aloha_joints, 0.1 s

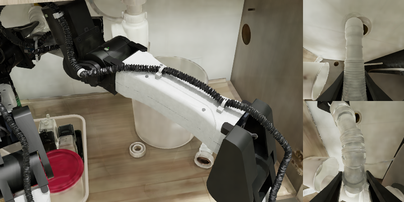R joints 43 113 120 -27 46 -74, 479 110 421, 97 -8 -25, 24 -5 97, 52. L joints 19 136 117 30 58 -113, 633 243 354, 78 -62 11, 6 25 97, 40. Camera -162 88 772, 74 -13 -65, -17 -98 0
[0.339, 2.367, 2.044, 0.532, 1.004, -1.975, 0.43, 0.746, 1.978, 2.095, -0.474, 0.795, -1.286, 0.56]

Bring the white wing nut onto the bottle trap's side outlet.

[0.336, 2.361, 2.049, 0.547, 1.019, -1.981, 0.00, 0.751, 1.980, 2.079, -0.491, 0.784, -1.288, 0.15]
